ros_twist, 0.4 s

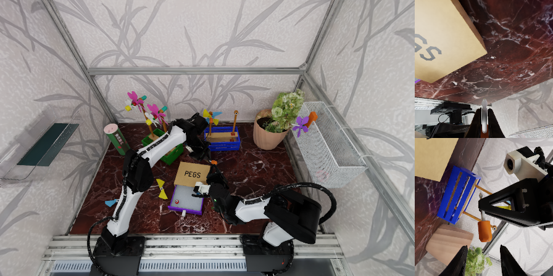R 284 -100 160, 99 7 -14, 9 47 88, 38. L 348 -66 142, -13 -47 -87, 79 -59 20, 5. Camera -134 -61 878, 65 0 -76, -1 -100 0

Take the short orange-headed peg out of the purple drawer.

right_twist: {linear: {x: 0.038, y: 0.014, z: 0.000}, angular: {x: -0.01, y: 0.02, z: -0.07}}
right_gripper: {position: 0.039}
left_twist: {linear: {x: -0.001, y: 0.000, z: 0.000}, angular: {x: 0.00, y: 0.02, z: 0.00}}
left_gripper: {position: 0.000}
